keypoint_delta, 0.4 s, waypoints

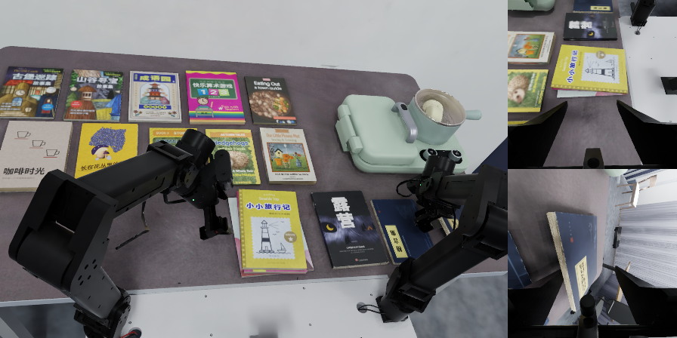R 676 782 551, 79 60 10, 59 -80 8, 87. L 71 741 469, 61 79 8, 15 -1 -99, 87. Camera 839, 14 77 62, 98 -18 0

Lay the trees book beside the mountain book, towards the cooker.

R463496495491507499501504503 L500500500501500496499500505
